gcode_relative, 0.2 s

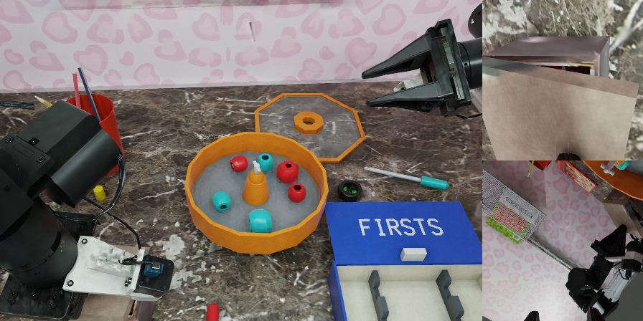R 355 -172 257, 5 96 -27, -79 -12 -60, 32. L 185 183 119, 20 -2 -98, -97 16 -21, 1. Camera -56 19 543, 71 -4 -70, -6 -100 0

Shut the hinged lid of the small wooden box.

T2 G91 G1 X-1.6 Y-0.3 Z-4.6 A0.1 B0.0 C0.0 S0.6
